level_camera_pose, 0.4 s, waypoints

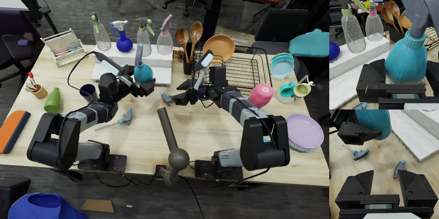R 57 690 481, -81 47 35, 49 22 84, 59. L -76 655 551, 64 15 76, 76 2 -65, 82. Camera 849, 1 87 49, 100 -1 0
R514673370419547535549522584059 L481664388564515576576502435082

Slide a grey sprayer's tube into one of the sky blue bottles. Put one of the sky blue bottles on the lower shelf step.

R542678354447580528571524567088 L446664402516518597599494485042
